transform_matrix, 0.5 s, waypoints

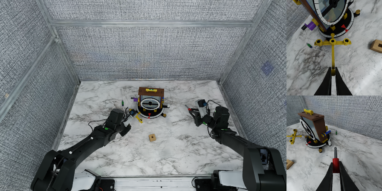R 367 -228 140, 77 53 -37, 56 -83 0, 14. L 313 153 101, 62 -29 -73, -66 -69 -29, 11. Camera -119 60 885, 63 0 -78, -1 -100 0
right matrix: 0.304 0.564 0.768 0.367 0.207 -0.826 0.525 -0.228 0.930 -0.001 -0.367 0.140; gripper: 0.014
left matrix: 0.414 -0.665 0.622 0.313 -0.667 -0.687 -0.290 0.153 0.620 -0.294 -0.728 0.101; gripper: 0.011

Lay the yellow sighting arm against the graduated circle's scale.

right matrix: 0.305 0.565 0.767 0.367 0.206 -0.825 0.526 -0.228 0.930 -0.002 -0.368 0.139; gripper: 0.000
left matrix: -0.411 -0.632 0.657 0.352 -0.784 -0.123 -0.609 0.114 0.465 -0.765 -0.445 0.139; gripper: 0.000
